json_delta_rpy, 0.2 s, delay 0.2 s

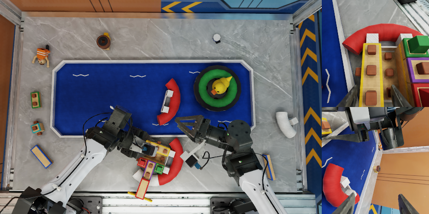R 315 -77 170, 34 90 -27, 24 19 95, 62. L 232 30 46, -26 -72 -65, -94 33 1, 52. Camera 301 -10 860, 10 -1 -100, 1 -100 1

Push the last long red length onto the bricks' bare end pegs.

{"right": {"grip": 0.67}, "left": {"position": {"x": 1.1, "y": 1.5, "z": 2.1}, "rotation": {"roll": -0.2, "pitch": 0.0, "yaw": 0.2}, "grip": 0.57}}
